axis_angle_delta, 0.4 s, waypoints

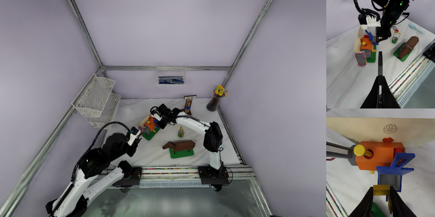R 318 78 154, 24 40 -89, 82 -57 -3, 32. L 128 203 281, 61 -48 -64, -62 -78 -1, 6. Camera -125 63 892, 63 -2 -77, -1 -100 1

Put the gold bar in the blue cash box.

right position: 1.8 0.0 0.4; rotation: 0.43 -0.57 -0.70 5.2; gripper: 0.0
left position: 0.0 0.0 0.1; rotation: 0.94 -0.33 0.06 0.3; gripper: 0.0
